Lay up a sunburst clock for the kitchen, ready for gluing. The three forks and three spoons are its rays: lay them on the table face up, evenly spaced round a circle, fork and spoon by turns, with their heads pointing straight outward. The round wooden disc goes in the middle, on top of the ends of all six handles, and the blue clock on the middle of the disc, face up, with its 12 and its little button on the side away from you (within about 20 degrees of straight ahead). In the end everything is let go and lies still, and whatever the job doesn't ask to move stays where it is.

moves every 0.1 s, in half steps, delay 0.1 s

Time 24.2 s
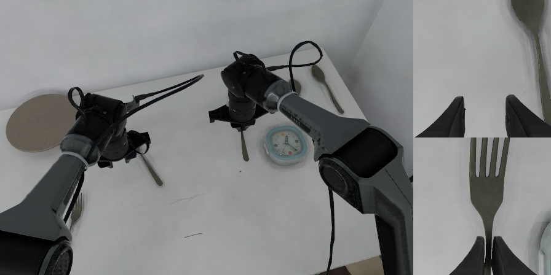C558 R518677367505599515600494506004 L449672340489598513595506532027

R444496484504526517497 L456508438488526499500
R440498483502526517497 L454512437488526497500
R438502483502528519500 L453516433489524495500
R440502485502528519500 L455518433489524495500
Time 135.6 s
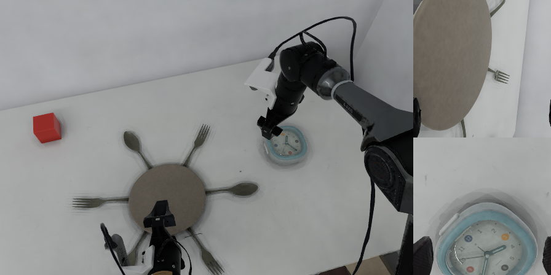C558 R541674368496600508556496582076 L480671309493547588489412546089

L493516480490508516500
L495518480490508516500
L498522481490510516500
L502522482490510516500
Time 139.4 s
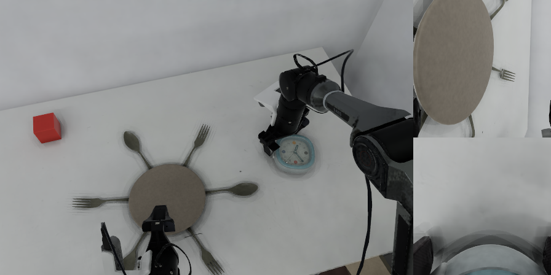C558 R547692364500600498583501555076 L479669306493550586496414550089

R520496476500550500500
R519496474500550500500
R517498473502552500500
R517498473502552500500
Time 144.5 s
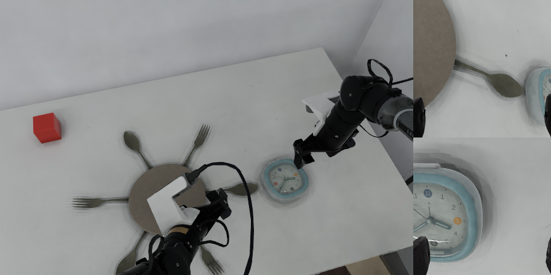C558 R561676345484599497586515549081 L502672319531565569579442520082

R496510493509458513500 L543490519503542519500
R496510493511458513500 L541488518506544518500
R496510493511458513500 L541488518506544516500
R496512491511458513500 L541488518505542514500
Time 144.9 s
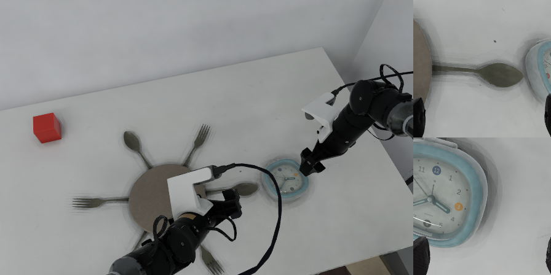C558 R562677343481598498571516568081 L507673322537568563588452501082

R496512493511458513500 L541486518507544514500
R496512493513460514500 L541484516507544512500
R496512491513460514500 L541482516510544511500
R496512491514460512500 L539480516510544509500
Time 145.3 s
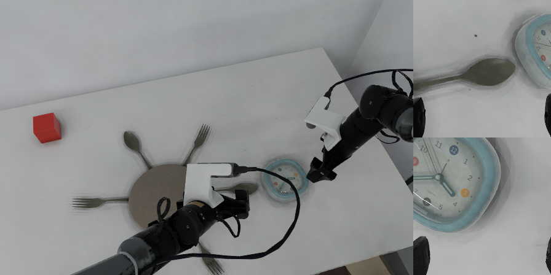C558 R564678342476597500548512587081 L513676325544571555590466473082

R494512490514460512500 L539478516511544507500
R494514490514462512500 L541478516511544505500
R494516490513462514500 L543476517510544502500
R496516491513462514500 L544474513510544500500
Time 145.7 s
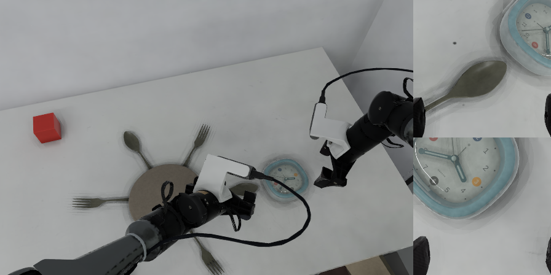C558 R565679340472596502527506596081 L516678328549573549584476451082

R496516491516462512500 L545472511510544500500
R491512494510476511500 L545472511512546501500
R488510497504490509500 L545470511513546499500
R486508499498502508500 L543468509513546497500
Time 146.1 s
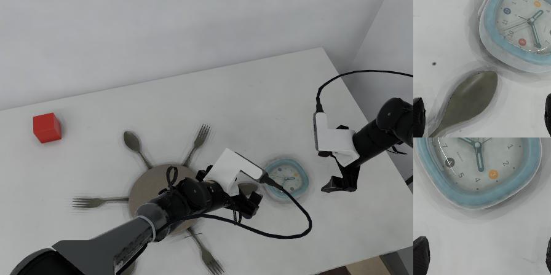C558 R566679339469595503508499600081 L521681331554574540571486431082

R486508499496506507500 L543468509513546497500
R486508499496506507500 L536460503508532492500
R486508499496506507500 L535458500506528491500
R488508499496506507500 L533456500505528489500
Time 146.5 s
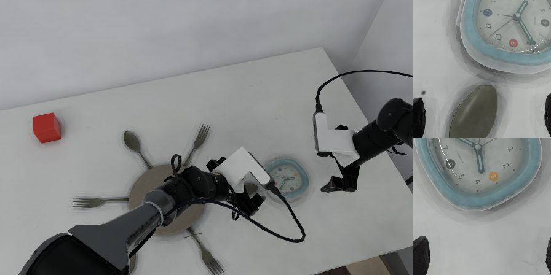C558 R565679339468595504509499600081 L525684333558574534556495417082

R492508498497504503500 L534454502505528489500
R496508499 L527452498503520486500
R498506500 L527450498503518486500
R499504498 L529450499503518486500
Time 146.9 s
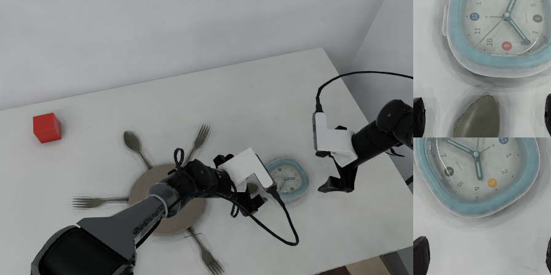C558 R564680339466594504511500599081 L527686335560575529543501410082

L533448500503522486500
L531448499503522486500
L526446496501516486500
L522442493498508483500
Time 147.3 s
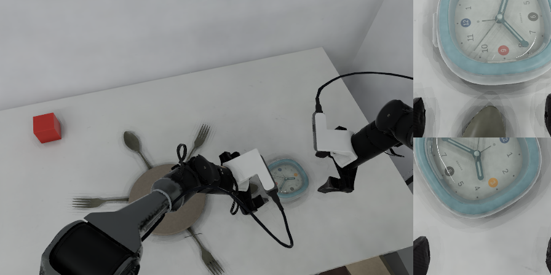C558 R564680339466594504511500599081 L529688336561575526534505406082

L520438493496504483500
L520436493496502483500
L518436492494502482500
L518438492494500482500
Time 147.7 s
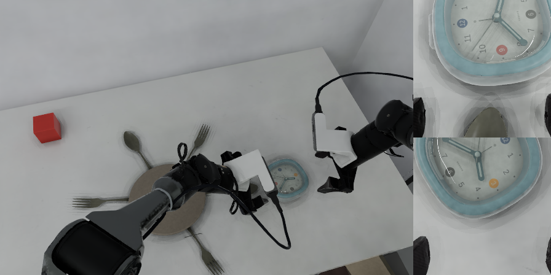C558 R564680339466594504511500599081 L529687336562574525532504405082

L516442492496500483500
L514456495497498487500
L509476496498500493500
L503492497
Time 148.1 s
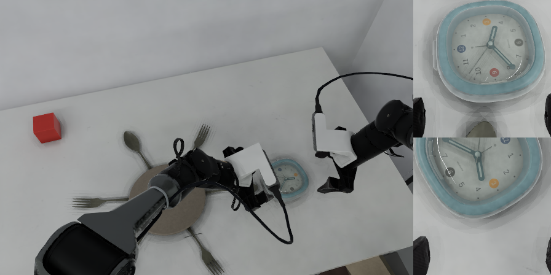C558 R564680339466594504511500599081 L531681335566571524533501406082

hold
hold
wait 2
R492518500 L502520500
R482536500 L504538501
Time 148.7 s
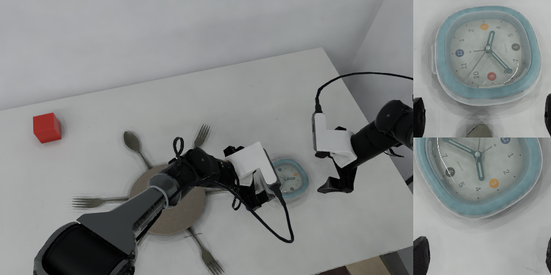C558 R564681339466594504511500599081 L531680335567570524533500406082

R481544502 L506550501
R483542502 L504558501
R489540501 L504558501
R493538502 L504556501
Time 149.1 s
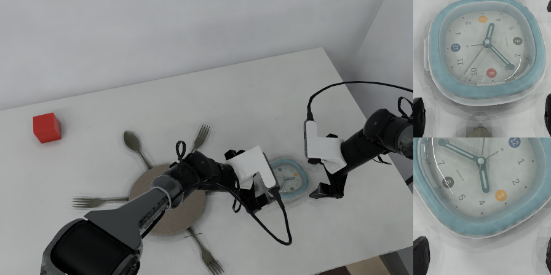C558 R561689338466594503512501599081 L532687336567570524533500406082

R489524501 L513540499
R481512502 L519526498
R475502500 L525514498
R474500498 L533506498
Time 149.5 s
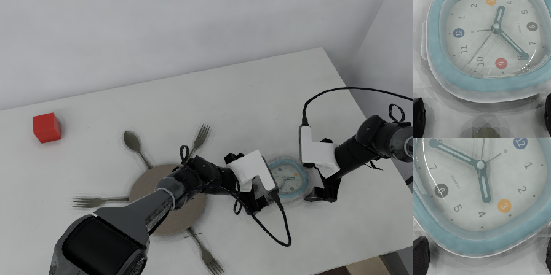C558 R559692339467594504511500599081 L533690337567570524534500406082

R475498494 L532504494
R477498494 L529502491
R481496495 L525500490
R481494493 L522498493
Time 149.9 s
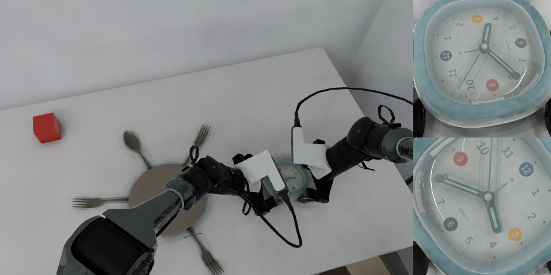C558 R555692339467594504513500599081 L537690336567571523534499406082

R485494492 L517498496
R488494491 L517498496
R488494491500494502494 L518498494502500499493
R488494491498494501494 L518498494502500499493
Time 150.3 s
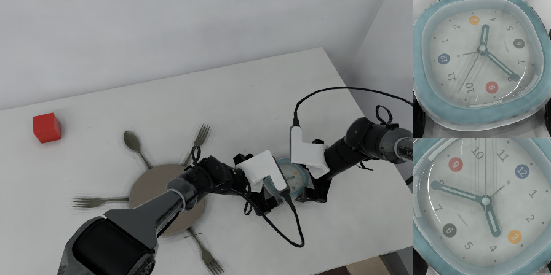C558 R555692339467594505513500599081 L537690336566571523534499406082

R488494491498494501495 L518498494504502499494
R488494491500496502505 L518498494502502499504
R488494491500494502500 L518498494
R490490491498494501500 L518494494
R490486491500494502500 L518490494
R488480491 L518484494
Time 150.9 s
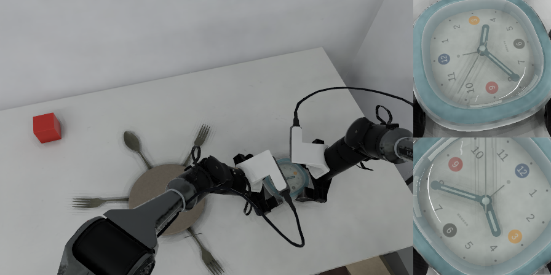C558 R555692339467594505514500599081 L537690336566571524534499406082

R488474491500494502500 L518478494
R488468491499494504500 L518474494
R488466491497494503500 L520468495
R488452491497494503500 L520456495
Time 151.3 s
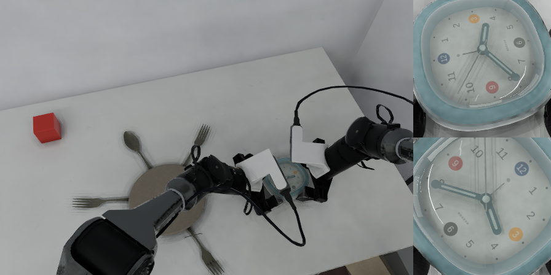C558 R555690339468595505514499599079 L537689336566572523535499406082

R490440491497494503500 L520444495
R490436491499494504500 L520440495504502499500
R490436491499494504500 L520440495504502499500
R488452491499494504500 L520456495505502497500
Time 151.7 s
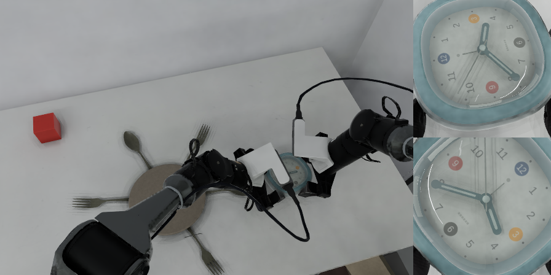C558 R555683339468595505514500599079 L537682336565572523535498406081

R487468493499494504500 L520472495505502497500
R489478495499494504500 L522482495507504498500
R489480495499494504500 L521484497507504498500
R488480497499494504500 L521484497507504498500
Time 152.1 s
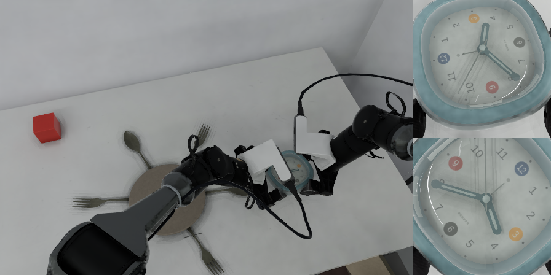C558 R555681338468595504514500599079 L537680335566572522535497406081

R488480497501494504500 L521486497507504498500
R486482497501494504500 L521486497507504498500
R486482497501494504500 L521486497507504498500
R483482496501494504500 L515486498507504498500
R479482495501494504500 L511486497506504499500
R467480492501496506500 L499488494506504501500
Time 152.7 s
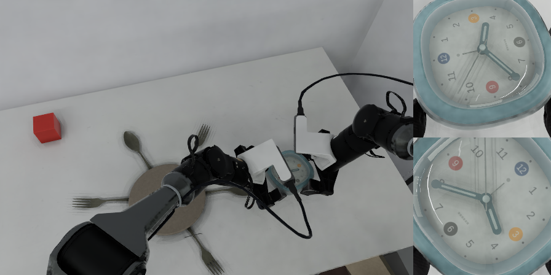C558 R555681338468595504514501599079 L536680335566572522534497406081

R457480491502496509500 L489490493506504501500
R443480490502498509500 L475492492505506503500
R431480489503498511500 L465494491505508503500
R421478487503500513500 L455498489505508505500
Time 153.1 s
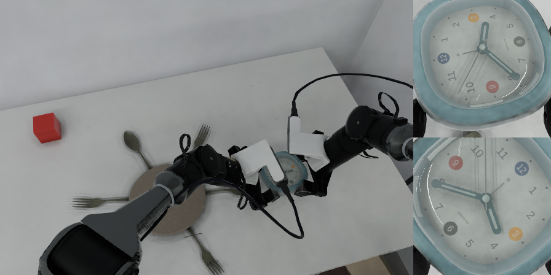C558 R548681337466594504514501599079 L530679334564574521533498406081

R417478486503502513500 L450500488505508505500
R413476485502502515500 L448504487502508507500
R411476484504504516500 L448506487502508507500
R411476484504504516500 L446508487501508506500
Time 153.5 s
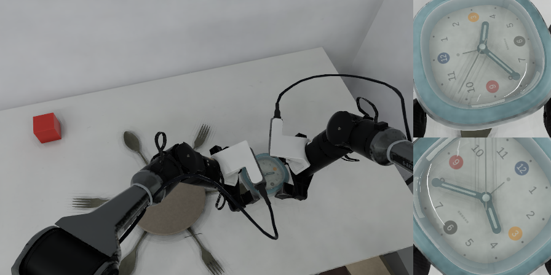C558 R537680335463593505517501599078 L518678333562576519530499405081

R409476484504502516500 L444512486500508508500
R409474484504502516500 L444514486500508508500
R407472485504502516500 L444516486500508508500
R406472487504502516500 L442518486498508508500
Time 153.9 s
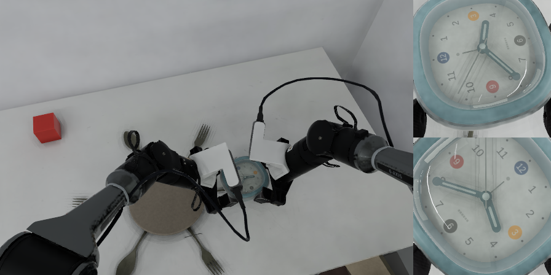C558 R527680332460591507520501598078 L508678330560578516527499404081

R405470491504502516500 L441518489498506510500
R403468492506502516500 L441518489498506510500
R403466492506504516500 L441516489500506508500
R402466494508504516500 L441514489501506506500
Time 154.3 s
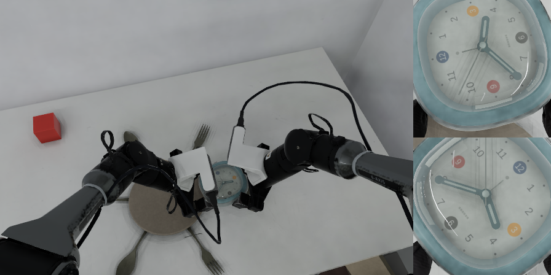C558 R514680329456590508522502598077 L495679328556582513523500403079

R404464495508506518500 L442514492499506506500
R404462495508506518500 L442514492498506508500
R404460497508504518500 L442514492498504508500
R404458497510504517500 L442514492499504506500
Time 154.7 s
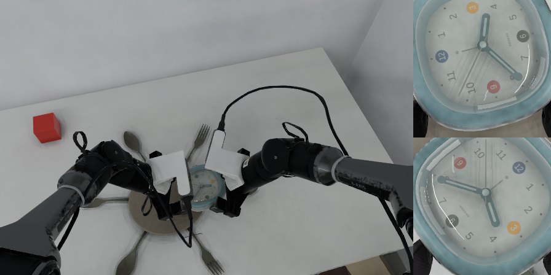C558 R504679327453588508525504597077 L484680327553584511520501402078

R404458497512504517500 L442514492497504505500
R412460499512504517500 L451512492497504503500
R419458501513502515500 L458512494497502503500
R433458504513500514500 L470512495
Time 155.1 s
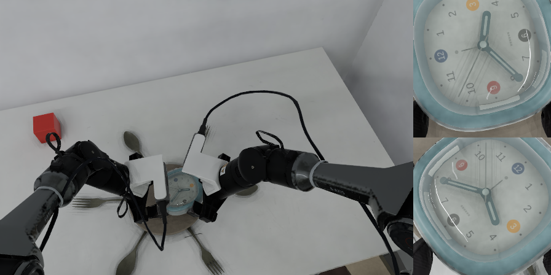C558 R493679324451586510528505596077 L473680325549586509517501401078

R441456506515500514500 L480512497498500501500
R452462509515498514500 L492518498
R460468511515498514500 L498524500
R466478512516498512500 L504534501
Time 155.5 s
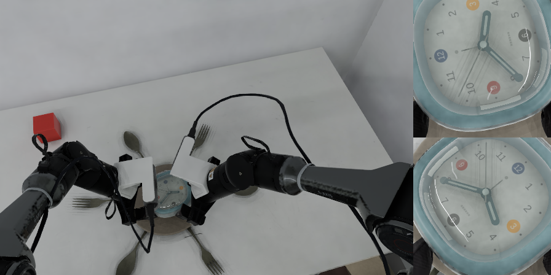C558 R489680323450586510529505596077 L469680324548587509516501401078

R468486515516498512500 L507544504
R472492514514498512500 L512548503
R474492512514498512500 L514548501495498497500
R476488513514496512500 L514544501495498497500
